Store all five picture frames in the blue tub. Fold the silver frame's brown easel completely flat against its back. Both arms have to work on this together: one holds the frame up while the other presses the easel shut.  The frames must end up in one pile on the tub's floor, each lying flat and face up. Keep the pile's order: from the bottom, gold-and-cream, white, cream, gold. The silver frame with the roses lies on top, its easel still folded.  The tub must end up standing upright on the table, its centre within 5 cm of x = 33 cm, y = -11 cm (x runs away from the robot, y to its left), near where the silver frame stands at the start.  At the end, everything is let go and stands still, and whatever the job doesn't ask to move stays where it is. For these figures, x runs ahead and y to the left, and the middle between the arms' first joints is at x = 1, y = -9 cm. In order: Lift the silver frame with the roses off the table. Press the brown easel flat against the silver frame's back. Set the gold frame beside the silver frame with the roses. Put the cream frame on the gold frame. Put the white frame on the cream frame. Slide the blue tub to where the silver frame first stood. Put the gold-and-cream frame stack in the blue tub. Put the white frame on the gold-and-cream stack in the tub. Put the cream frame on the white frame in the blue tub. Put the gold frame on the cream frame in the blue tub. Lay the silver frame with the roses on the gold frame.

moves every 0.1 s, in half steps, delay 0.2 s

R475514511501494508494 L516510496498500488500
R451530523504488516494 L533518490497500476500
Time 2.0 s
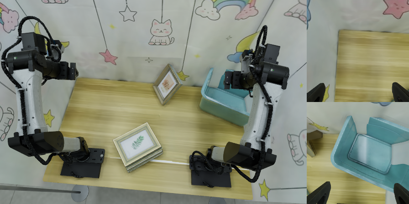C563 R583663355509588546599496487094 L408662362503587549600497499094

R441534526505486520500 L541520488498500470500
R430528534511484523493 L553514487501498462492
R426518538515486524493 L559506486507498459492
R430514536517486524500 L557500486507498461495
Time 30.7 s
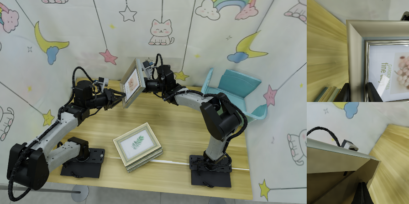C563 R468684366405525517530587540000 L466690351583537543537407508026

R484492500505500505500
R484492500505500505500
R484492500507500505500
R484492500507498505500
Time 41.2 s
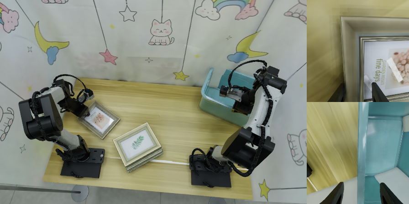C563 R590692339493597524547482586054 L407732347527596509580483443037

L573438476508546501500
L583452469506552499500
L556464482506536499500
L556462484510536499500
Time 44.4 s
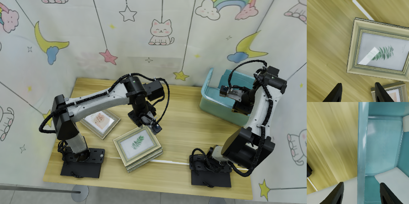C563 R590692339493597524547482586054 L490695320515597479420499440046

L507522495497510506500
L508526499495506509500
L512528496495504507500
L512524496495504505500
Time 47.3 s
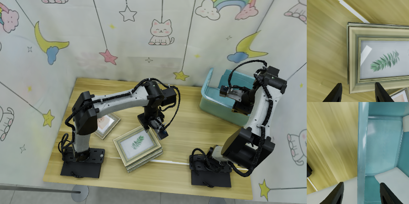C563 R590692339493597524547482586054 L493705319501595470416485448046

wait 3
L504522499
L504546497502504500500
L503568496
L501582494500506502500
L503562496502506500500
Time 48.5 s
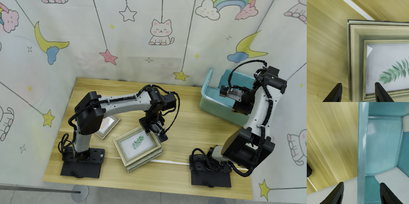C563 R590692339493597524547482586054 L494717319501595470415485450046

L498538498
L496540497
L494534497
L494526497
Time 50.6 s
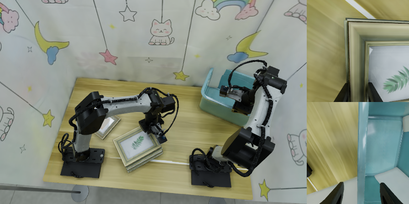C563 R590692339493597524547482586054 L493720318501595469415484450027

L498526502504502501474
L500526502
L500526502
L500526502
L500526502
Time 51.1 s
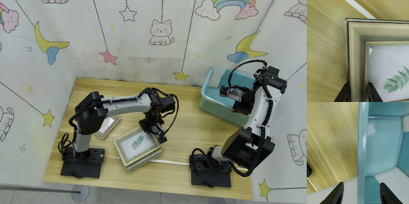C563 R590692339493597524547482586054 L493720318501595469415484450026

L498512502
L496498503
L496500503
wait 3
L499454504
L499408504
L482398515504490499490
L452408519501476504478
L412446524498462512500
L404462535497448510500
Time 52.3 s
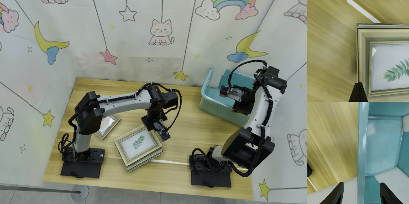C563 R590692339493597524547482586054 L496711320506596471414490449000

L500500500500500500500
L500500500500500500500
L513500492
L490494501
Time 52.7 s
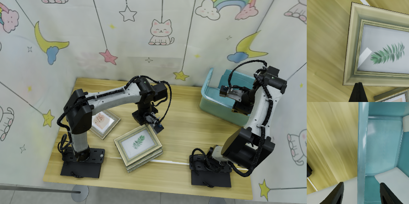C563 R590692339493597524547482586054 L491710323507595471420487441000

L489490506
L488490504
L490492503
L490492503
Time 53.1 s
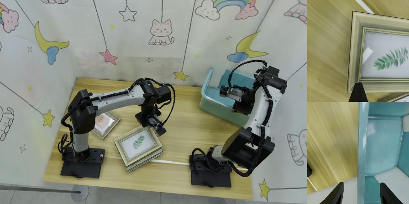C563 R590692339493597524547482586054 L491710323506595471420487441000

L492494501
L498498498500500500500
L501500496
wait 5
L505490491500506502540
L510482483500512502540
L515472478501516504535
L513464474501520506511
L500470482499514508506
L487482490499508510500
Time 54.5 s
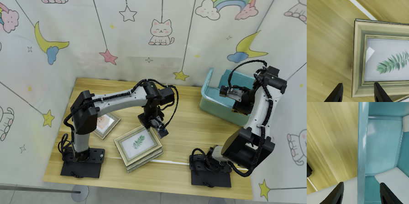C563 R590692339493597524547482586054 L495708321506595471417489445046

L479492495499504510500
L482492498499502508500
L484492500501502506500
L484492500501502506500
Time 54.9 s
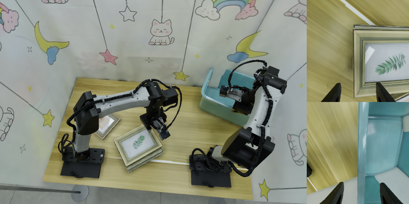C563 R590692339493597524547482586054 L496706319504595470415488449049

L484492500501502506500
L484492500501502506500
L484492500501502506500
L486494502501502506500
L490494503
L497494504
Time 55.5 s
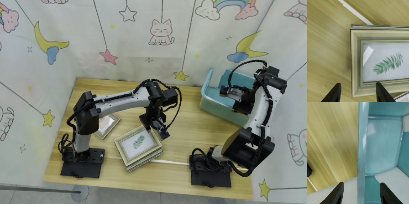C563 R590692339493597524547482586054 L495706319502595469415486449049

L499496504
L499496506
L499498506
L499498506
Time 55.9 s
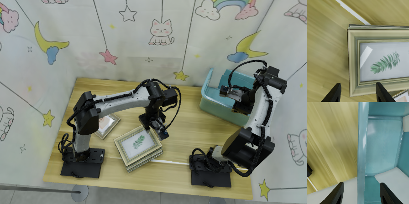C563 R590692339493597524547482586054 L494706319501595469415485450049

L501498506
L501498506
L499498506
L499498506
L499498506
L501520506
L503542506
L503564506
L507578507
L513560510503502496500
L518552512505502493500
L517548510505502493500
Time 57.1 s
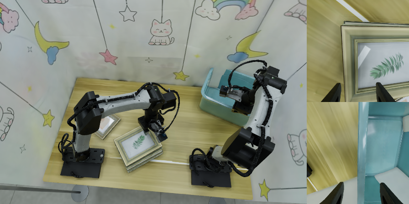C563 R590692339493597524547482586054 L492714318498595468415482450049

L513542508505500495500
L511544509
L511542507
L509542507
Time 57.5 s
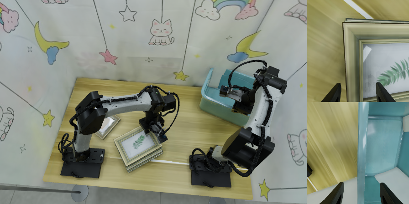C563 R590692339493597524547482586054 L493718319499595469415483450049

L509536505
L509528505
L509524505
L509524505
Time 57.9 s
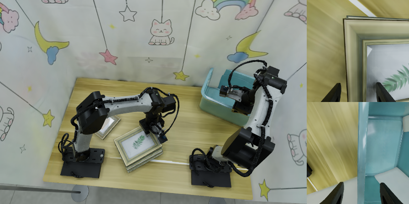C563 R590692339493597524547482586054 L493721319500595469415483450049

L509524505
L509524505
L509524505
L507524505503500496484
L504524503502500498484
L509524507503500496490
L513524508
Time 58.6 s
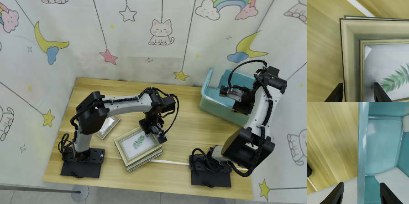C563 R590692339493597524547482586054 L493720318499595469415483450039

L511524509
L509524507
L509524507504500497484
L507524507504500497484
L505526505502500500471
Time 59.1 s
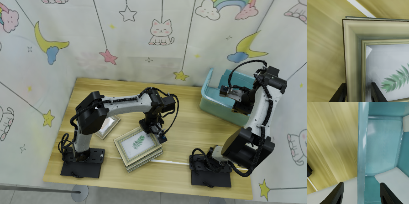C563 R590692339493597524547482586054 L493720319500595469415484450032

L501526504502500502474
L501512504502500502474
L498498502502500502474
hold
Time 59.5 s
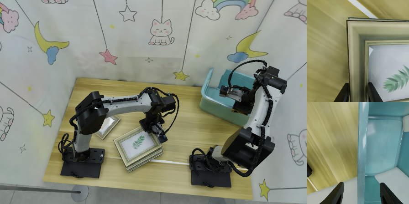C563 R590692339493597524547482586054 L494720319501595469415485450026

L501500504
L501500504
L501500504
L501500504
L501500504
L501500504
L501500504
L501500504
L501500504
L501500504
L501500504
L501500504
L503494504
L501490504
L501484504
L501478504
L501474504
L501468504
L500470502
L498472498
L495474495
L495476495
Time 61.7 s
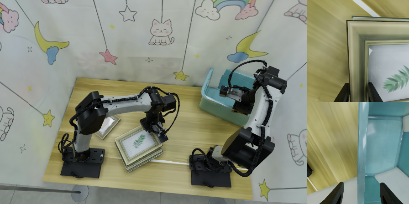C563 R590692339493597524547482586054 L495719320502596471414487450026

L495476495
L493476495
L493476493
L493476493
L493476493
L493476493
L493476493
L495478495
L495482495
L495488495
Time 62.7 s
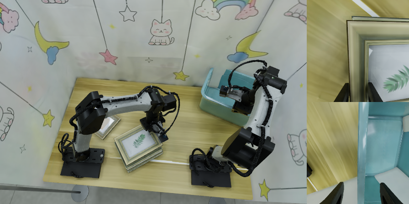C563 R590692339493597524547482586054 L495718320502596471415486450026

L497492494
L499492496
L499492496
L499492496
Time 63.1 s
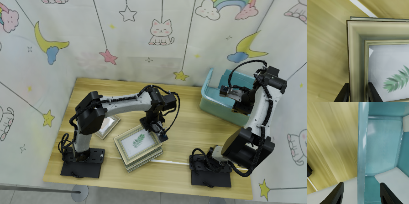C563 R590692339493597524547482586054 L494717320501596471415485450026

L500492498
L500492498
L500492498
L500492498
L500492498
L502492498
L502494498
L502494498
L502496498
L502496498
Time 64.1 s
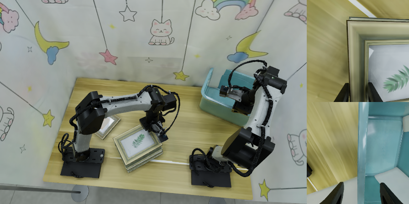C563 R590692339493597524547482586054 L494717320500596471415485450026

L502494498
L502494498
L502494498
L502496498
L502496498
L502496498
L502484498
L502472498
L502438498499500496490
L500410498501500494490
L479412509501486494490
L456426516499474496490
L433456527498460500490
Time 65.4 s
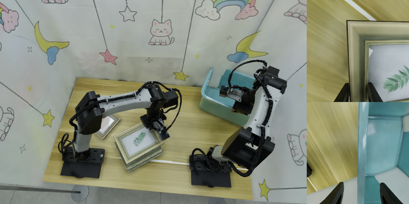C563 R590692339493597524547482586054 L496707320503596472414489450026

L422482539494448503490
L421504541493442505490
L429510540494442503490
L439508543498442498490
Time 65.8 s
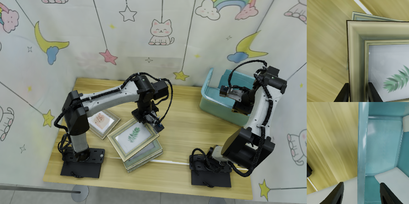C563 R590692339493597524547482586054 L484702325508596473426487434026

L448504545499442494490
L450504549501442492490
L450506549501442492490
L446508548503442492490
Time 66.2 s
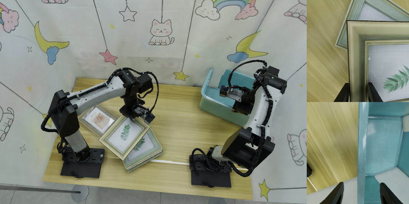C563 R590692339493597524547482586054 L472702331512596475448484416026

L446510546503442492490
L443510544503442492490
L443508544503442492490
L441508542503442492490
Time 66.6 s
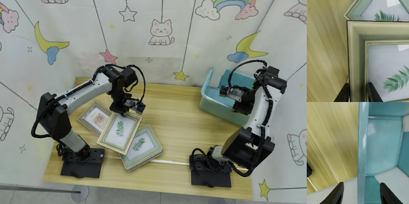C563 R590692339493597524547482586054 L460703336518596479474484405026

L437508541505444491490
L434510537505444491490
L432510537505444491490
L432510535507444491490
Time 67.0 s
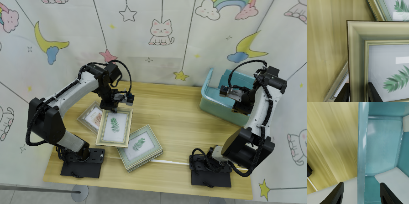C563 R590692339493597524547482586054 L448703340522596485502484401026

L430510536507446491490
L428510534507446493490
L426512534507446493490
L453510527507462493490
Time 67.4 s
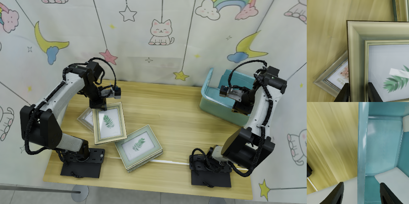C563 R590692339493597524547482586054 L435704343526596492530484406026

L451510525507464493490
L443510526509460495490
L451510525509466495490
L443510526510462497490
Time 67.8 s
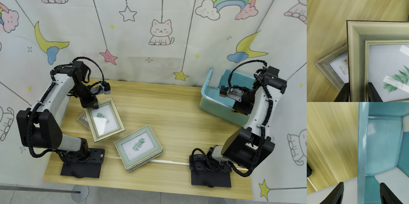C563 R590692339493597524547482586054 L425705345528596497549483414026

L439510528510460497490
L449510525510464497490
L445516528510460497490
L441522528508458497490
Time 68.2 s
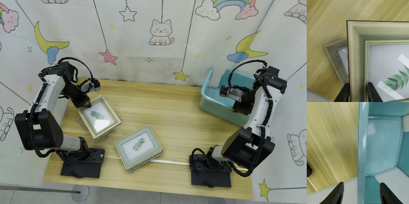C563 R590692339493597524547482586054 L415705347527596504565484426026

L439546528508460497490
L445570528508466497490
L469568524506480497490
L483572526508488499490
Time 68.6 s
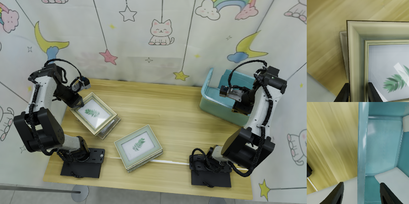C563 R590692339493597524547482586054 L407709347526596509577485438026

L490568530512492498490
L491572525510494499490
L493566525508494499490
L492548527510494499490
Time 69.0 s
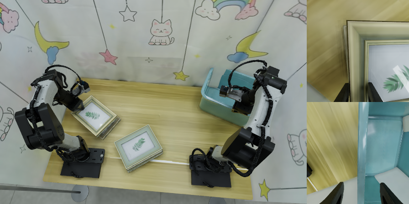C563 R590692339493597524547482586054 L406718347527596508578483440026

L493540525512494500490
L495538521510494499490
L496540517508494499490
L496538517508494497490
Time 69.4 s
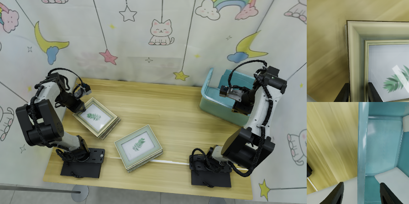C563 R590692339493597524547482586054 L406723348526596510578485440026

L496536517508494497490
L496534515506494497490
L496534515506494497490
L498530512506494497490
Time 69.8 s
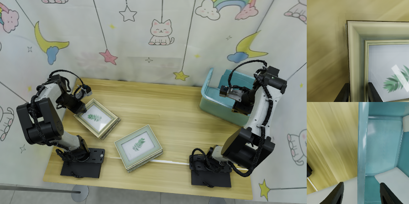C563 R590692339493597524547482586054 L406726349526596510578485440026

L498524512506494497490
L498520512506494497490
L497518510506494497490
L497518510506494497490
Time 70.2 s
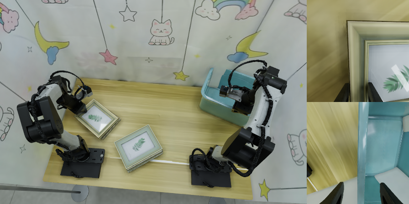C563 R590692339493597524547482586054 L406728349526596510578485440026

L499518508506494497490
L499516508506494497490
L499516508506494497490
L499516510506494497490
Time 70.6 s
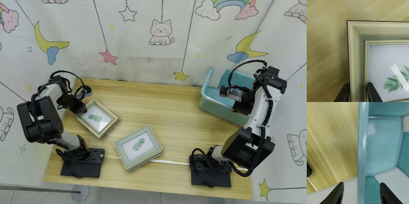C563 R590692339493597524547482586054 L405728349526596510578485440026

L499514510506494497490
L499514508506494497490
L499516508506494497490
L499514508506494497490
L499514508506494497490
L499514510506494497490
L499514510506494497490
L497514510506494497490
L497512510506494497514
L499510510506494497512
L499506510506494497511
L497504508504494497500
